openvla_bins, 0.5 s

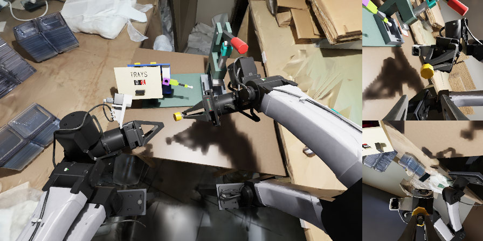R 18 -19 462, -93 22 29, 28 95 16, 11. L -69 15 440, 88 -31 35, 37 -2 -93, 45. Camera 599, 1 -41 -91

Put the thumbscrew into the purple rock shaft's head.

128 129 129 128 128 128 0 128 128 128 128 128 128 125
